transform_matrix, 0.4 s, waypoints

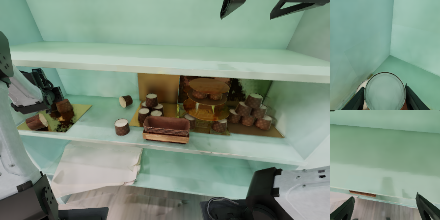R 194 -176 418, 83 -2 -55, -2 -100 2, 92. L 519 505 93, 87 39 -28, 41 -91 0, 54. Camera -94 -4 402, 82 -6 -56, -6 -100 2
right matrix: 0.553 -0.017 0.833 0.194 0.003 -1.000 -0.023 -0.176 0.833 0.015 -0.553 0.418; gripper: 0.092
left matrix: 0.260 0.409 0.875 0.519 0.116 -0.912 0.392 0.505 0.959 0.000 -0.284 0.093; gripper: 0.054

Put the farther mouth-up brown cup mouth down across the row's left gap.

right matrix: 0.552 -0.018 0.833 0.194 0.002 -1.000 -0.023 -0.176 0.834 0.014 -0.552 0.418
left gripper: 0.074
